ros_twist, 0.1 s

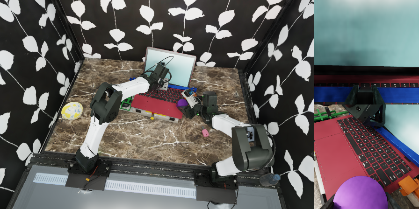R 346 -133 109, 54 65 -54, 77 -64 0, 56. L 501 -10 95, 66 -21 -72, -18 -98 12, 16. Camera -175 -28 909, 54 4 -84, 9 -100 2

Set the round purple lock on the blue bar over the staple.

right_twist: {linear: {x: 0.000, y: 0.000, z: 0.000}, angular: {x: 0.00, y: 0.00, z: 0.00}}
right_gripper: {position: 0.015}
left_twist: {linear: {x: 0.001, y: 0.000, z: -0.006}, angular: {x: 0.03, y: 0.00, z: 0.00}}
left_gripper: {position: 0.000}
